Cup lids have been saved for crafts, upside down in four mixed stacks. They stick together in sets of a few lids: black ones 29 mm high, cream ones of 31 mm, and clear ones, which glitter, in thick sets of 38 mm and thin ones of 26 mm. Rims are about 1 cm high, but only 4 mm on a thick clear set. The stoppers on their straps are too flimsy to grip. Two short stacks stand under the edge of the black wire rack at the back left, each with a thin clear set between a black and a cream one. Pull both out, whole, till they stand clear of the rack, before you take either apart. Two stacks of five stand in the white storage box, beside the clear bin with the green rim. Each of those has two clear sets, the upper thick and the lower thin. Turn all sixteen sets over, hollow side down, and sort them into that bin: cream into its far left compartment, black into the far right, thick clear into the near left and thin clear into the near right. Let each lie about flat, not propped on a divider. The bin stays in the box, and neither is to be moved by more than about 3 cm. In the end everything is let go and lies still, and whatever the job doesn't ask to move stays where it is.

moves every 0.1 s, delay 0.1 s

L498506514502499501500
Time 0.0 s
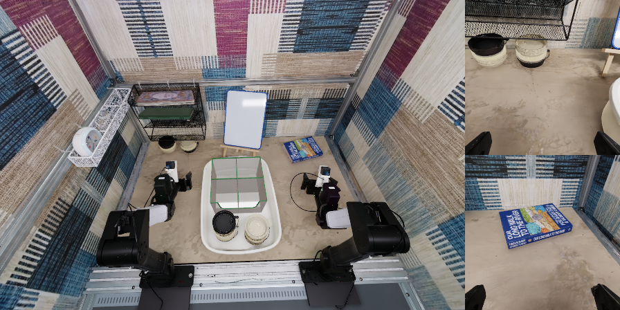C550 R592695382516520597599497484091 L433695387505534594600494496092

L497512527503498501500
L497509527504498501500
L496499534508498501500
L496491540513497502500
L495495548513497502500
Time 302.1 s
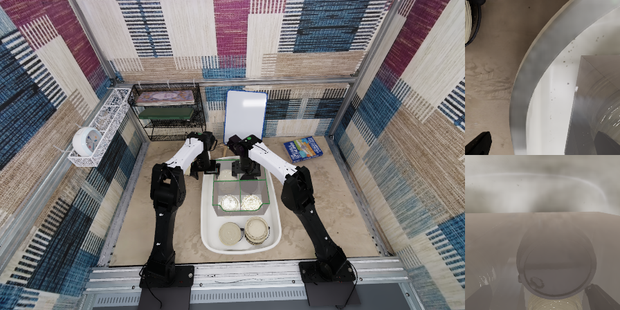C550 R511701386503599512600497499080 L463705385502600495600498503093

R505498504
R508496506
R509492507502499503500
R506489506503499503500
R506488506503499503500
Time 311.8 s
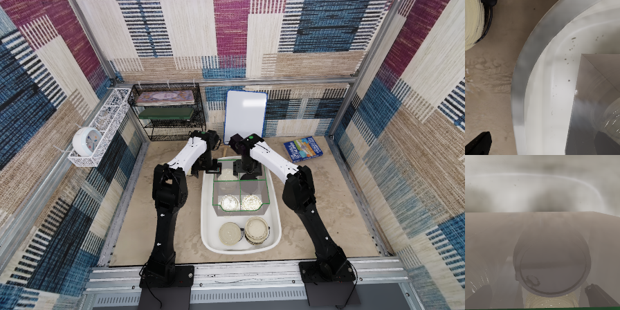C550 R512700386502599511600498500080 L464702385495600497600505503093

R494498504502499502500 L503500502
R495499504 L503501501
R495498504 L503500501
R495499503 L503500501
R495499503 L503500501
R495500503 L502500501
R496500503 L502501501
R496500502 L503500501
R496501502 L503500500
R497501501 L503500500
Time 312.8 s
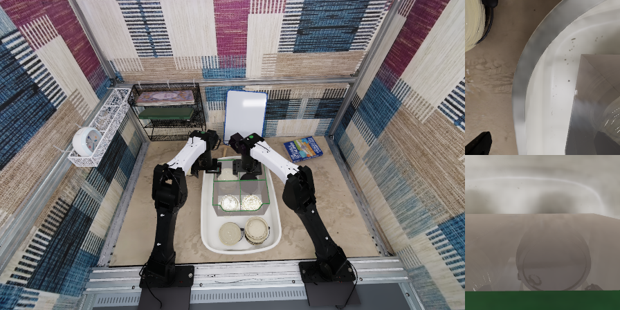C550 R512700387501599512600499500080 L464702385495600497600505504092

R497501501 L503500500
R497501501 L502501500
R497501501 L502500500
R497501501 L502500500
R497501501 L502500500
R498501501 L502500500
R498501501 L502500500
R498501501 L502500500
R498501501
R498501500
R498501500
R498501500
R498501500
hold
R498500500500500502500 L502499500500500498500
R497500500499500503500 L503499500500500496500
R496499500499500505500 L504498500500500494500
R496498498499500506500 L505497499499500493500
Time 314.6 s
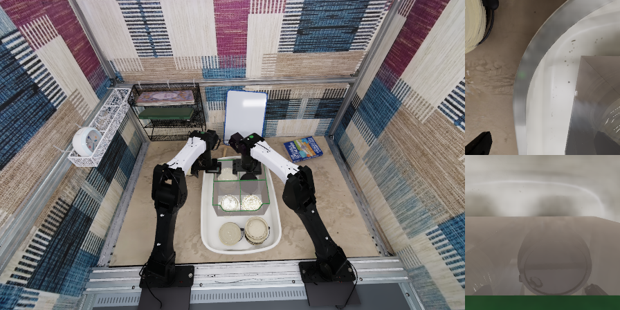C550 R512700388500599513600500500080 L464702385495600498600505504092

R497497496498500507500 L506497498499500491500
R498494495498500508500 L507496497499501490500
R497491495498500510500 L507495497499501488500
R497489495499500511500 L506494498499501488500
R497488496499500509500 L506494498499501489500
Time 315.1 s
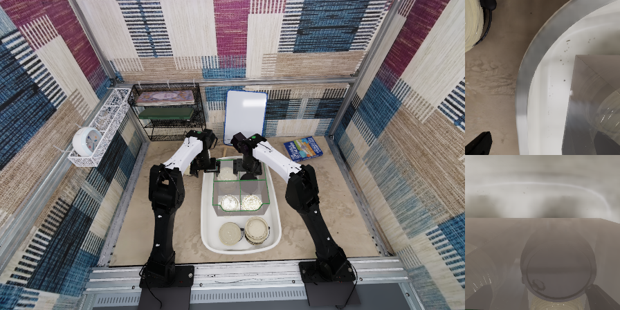C550 R512700388493599513600507499080 L464700385504600499600496505092

R497486495499499507500 L506494497498501491500
R497485495498499505500 L505494497498501493500
R498484494498499504500 L505493496498501493500
R498481493498499504500 L505489496498501494500
R498481492497499503500 L506487495498501495500
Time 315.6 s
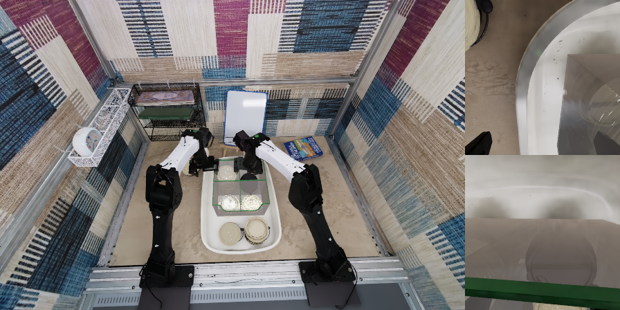C550 R511697389490598515599511499080 L464698386510600500599490505092

R499484492497499503500 L506489495497501496500
R499488491497499503500 L506493495497501496500
R499495491496499502500 L506496494497501497500
R499496491496499502500 L506498494497501497500
R499496491496499502500 L506498494497501497500
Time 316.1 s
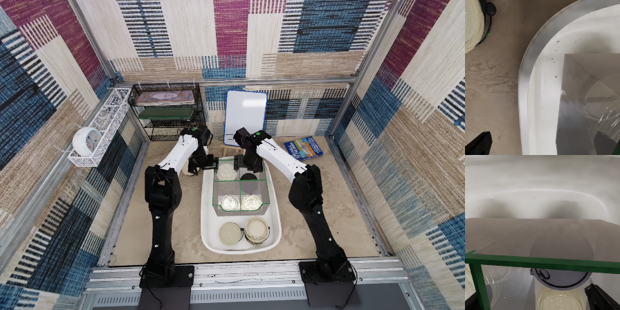C550 R511694389489598516599512499080 L464696386510599500599490505092

R499496491496499502500 L506498494497501497500
R499496492497499502500 L506498496497501497500
R499496494 L505498498498501497500
R499496496 L505498499499501497500
R499497496 L505501499499501497500
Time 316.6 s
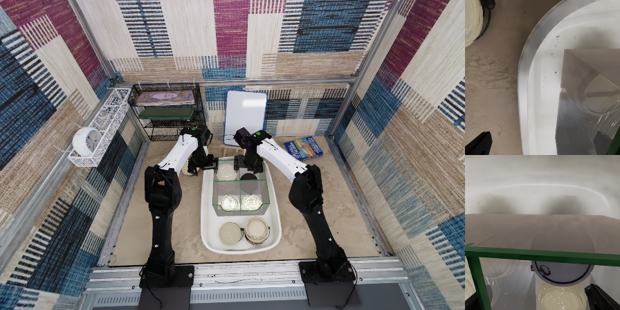C550 R511693388488598514599513499080 L464695385511599499599489505092

R499497496 L505502499499501497500
R499497496 L505502499499501497500
R499497496 L505502499499501497500
R499497496 L505502499499501497500
R499497496 L505502499
R499497496 L505502499
R499497496 L505502499
R499497496 L505502499
R499494496 L505499499
R499491496 L505496499
R499487496 L505492499
R498485497 L504489499
R498485496501500501500 L503488499501500498500
R498488496501500500500 L503489498502500499500
